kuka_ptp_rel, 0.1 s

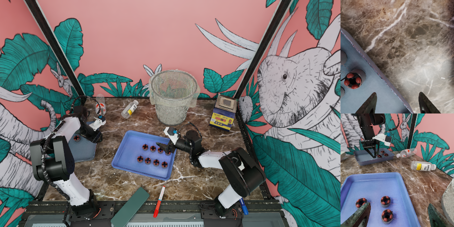R joints 32 92 33 48 -31 -10, 315 -13 159, 45 87 -17, 89 -45 6, 80. L joints 9 101 73 -52 8 40, 354 364 78, 20 -10 -98, -47 -88 -1, 54. Camera -125 -23 900, 63 -4 -77, -1 -100 4

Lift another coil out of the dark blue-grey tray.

R: PTP_REL {A1 0.56, A2 0.52, A3 1.49, A4 -0.94, A5 0.00, A6 0.03}
R: GRIP(80.2)
L: PTP_REL {A1 1.67, A2 1.87, A3 2.09, A4 -0.11, A5 0.23, A6 0.31}
L: GRIP(54.5)
